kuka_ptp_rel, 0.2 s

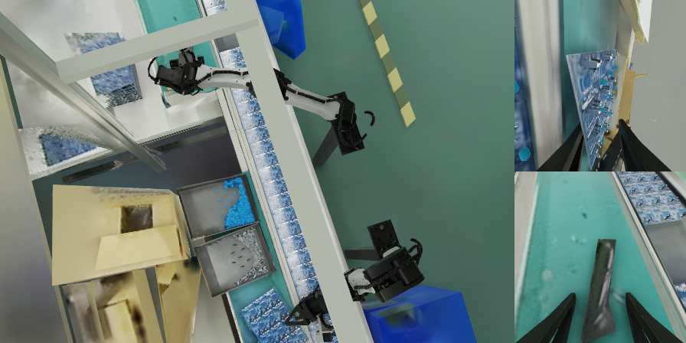R joints -28 153 132 -52 45 65, 438 -599 16, -16 -72 -68, -98 19 3, 67. L joints 13 101 19 60 -2 -91, 375 325 45, 89 25 -38, 37 10 92, 44. Camera 414 100 1706, -5 -15 -99, -95 30 0

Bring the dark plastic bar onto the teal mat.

R: GRIP(66.1)
L: PTP_REL {A1 -0.29, A2 -0.26, A3 0.26, A4 -0.52, A5 -0.73, A6 -0.30}
L: GRIP(39.0)
